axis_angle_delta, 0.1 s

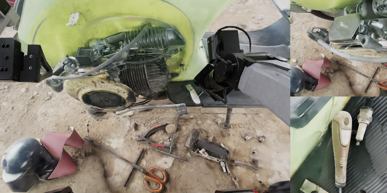R 358 -220 320, 44 -20 -87, -69 -70 -19, 44. L 268 257 506, 45 0 -89, 1 -100 0, 92. Camera 55 0 755, 52 0 -86, 0 -100 0

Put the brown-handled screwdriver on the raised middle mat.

right position: 0.3 -1.0 1.0; rotation: -0.37 -0.81 -0.46 4.6
left position: 0.0 0.0 0.0
